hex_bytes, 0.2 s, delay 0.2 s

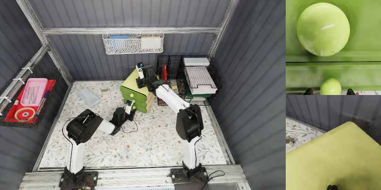R -23 635 648, -38 53 75, 89 -1 46, 0. L -77 836 544, 46 34 82, 87 0 -49, 37. Camera 877, 0 78 63, 100 0 0

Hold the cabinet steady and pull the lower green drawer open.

7FF7F97FF800800800FE780A8058038008008009CB
